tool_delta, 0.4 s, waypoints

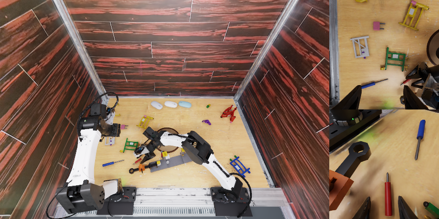R -153 894 303, -65 56 -51, -61 2 79, 43. L -281 677 380, 1 92 38, 100 -1 0, 59. Camera 911, 0 78 62, 100 0 0

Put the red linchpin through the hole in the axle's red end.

R499505499497498499499 L500500500500500500501
